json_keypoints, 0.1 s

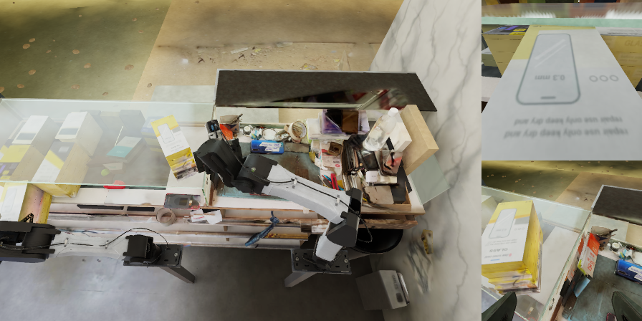R 255 76 340, 79 39 -47, 42 -91 -3, 91. L 98 815 85, 96 15 -24, 15 -99 0, 80. Camera -178 -28 940, 54 2 -84, 3 -100 -1
{"right": {"points": [159.7, 29.9, 397.1, 231.4, 126.5, 342.3, 278.2, 26.1, 338.6]}, "left": {"points": [-17.2, 796.6, 113.7, 105.5, 765.4, 84.4, 90.2, 863.8, 84.8]}}

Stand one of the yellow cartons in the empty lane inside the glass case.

{"right": {"points": [159.3, -6.3, 408.0, 230.2, 90.1, 351.1, 276.5, -12.0, 346.6]}, "left": {"points": [3.5, 796.5, 114.9, 124.4, 779.4, 96.7, 118.1, 837.8, 94.6]}}
